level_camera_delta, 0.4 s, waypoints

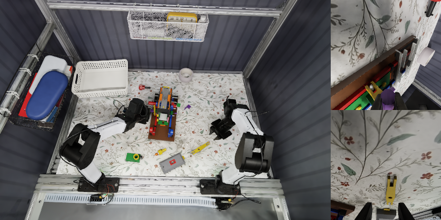R 276 912 344, -28 95 -13, 53 4 -85, 33. L -80 904 493, 40 67 62, 9 -71 70, 16. Camera 981, 1 88 48, 100 -2 0

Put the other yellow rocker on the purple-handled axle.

R498504488494500502501 L500500500500500500484
